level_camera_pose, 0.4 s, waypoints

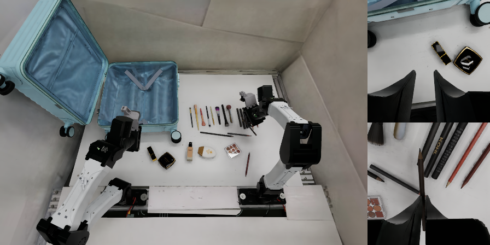R 333 894 516, -20 92 32, 89 3 46, 6. L -210 776 364, 11 74 66, 98 1 -17, 28. Camera 965, 0 86 51, 100 0 0
R583724379480592532589503546006 L447694341511574566598501483028

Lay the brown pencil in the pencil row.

R605724401499590544600500503000
